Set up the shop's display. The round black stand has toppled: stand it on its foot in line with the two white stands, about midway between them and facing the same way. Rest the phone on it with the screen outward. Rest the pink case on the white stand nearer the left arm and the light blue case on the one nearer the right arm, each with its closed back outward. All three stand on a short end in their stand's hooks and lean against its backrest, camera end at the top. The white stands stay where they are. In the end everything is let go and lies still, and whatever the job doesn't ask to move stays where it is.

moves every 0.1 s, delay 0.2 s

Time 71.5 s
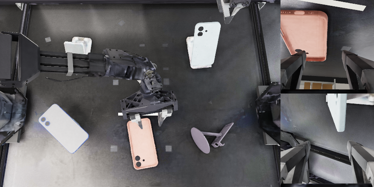C574 R557657348505592461493539592049 L506690279507586450599501516049

L502489498
L502489498
L502489498
L503488498
L502489498
L502490498
L502491500
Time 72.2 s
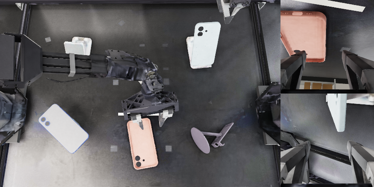C574 R557657348505592461493539592049 L506691279507586450599501515049

L501493500
L501496501
L501498500
hold
hold
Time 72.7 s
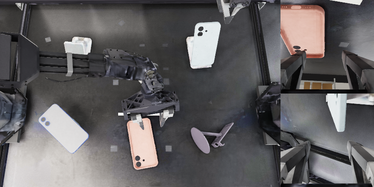C574 R557657348505592461493539592049 L507688278508586450599500515049

L501509494500500500495
L503516489500500500495
L502521486500500500491
L498525489500500502491
L496527492500500503491
L493527495499501504491
